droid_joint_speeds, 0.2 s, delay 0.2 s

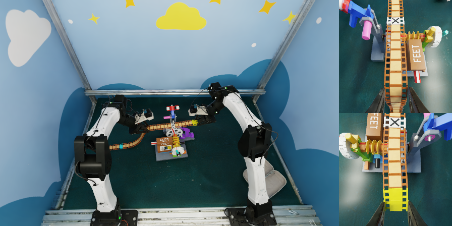R joints 19 132 129 -81 -33 -82, 428 -98 160, -6 54 -84, 99 14 3, 34. L joints -2 109 90 -60 43 77, 389 175 161, 10 -70 -71, -99 -13 -1, 34. Camera -112 78 906, 63 -3 -78, -2 -100 2

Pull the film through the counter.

[-0.01, 0.03, 0.03, -0.01, 0.00, -0.01, 1.00, -0.01, 0.01, -0.01, 0.03, 0.00, -0.01, 1.00]
